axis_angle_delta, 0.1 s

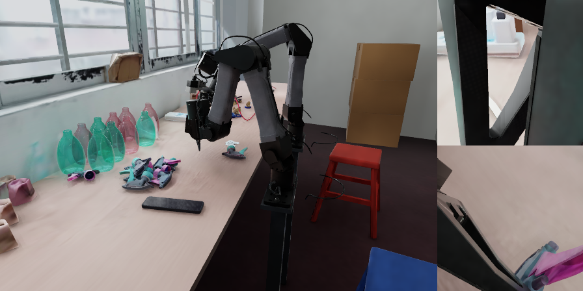R 333 -24 139, 35 43 -83, 78 -63 0, 29. L 334 -18 112, 30 -95 -10, -95 -28 -13, 31. Camera -70 1050 428, 28 -90 -34, -95 -30 0

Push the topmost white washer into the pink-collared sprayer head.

right position: -0.1 -0.2 0.3; rotation: -0.03 -0.13 -0.99 0.6; gripper: 2.9
left position: 0.0 0.0 0.3; rotation: -0.36 -0.90 -0.24 0.8; gripper: 0.0
